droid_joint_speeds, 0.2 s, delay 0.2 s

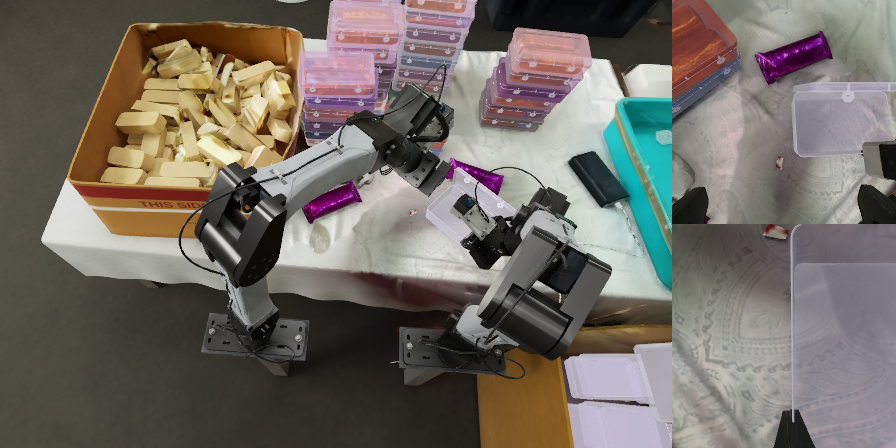R joints -30 79 36 -40 -30 -76, 228 -236 31, 34 38 -86, 74 -67 0, 2. L joints -42 97 81 -38 7 -2, 319 -113 177, 36 -49 -80, -69 -71 12, 91. Camera -164 32 839, 46 2 -89, 7 -100 1

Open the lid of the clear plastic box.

[-0.09, 0.21, 0.16, -0.36, 0.03, -0.76, 1.00, -0.09, -0.14, -0.85, 1.14, -0.17, -0.25, 0.00]
